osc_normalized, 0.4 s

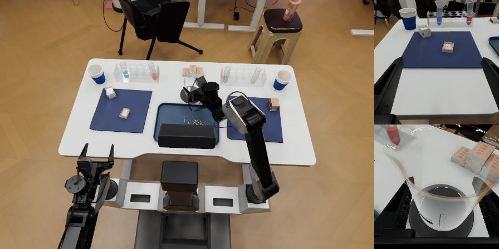R 479 -30 78, 80 54 -26, 56 -83 0, 72. L 129 328 123, 100 -1 3, -1 -100 -3, 94. Camera -177 -21 909, 47 1 -88, 2 -100 1

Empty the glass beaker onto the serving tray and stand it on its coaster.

[0.021, 0.017, -0.122, 0.000, 0.003, 0.001, -0.05, 0.000, 0.000, 0.000, 0.000, 0.000, 0.000, -1.00]
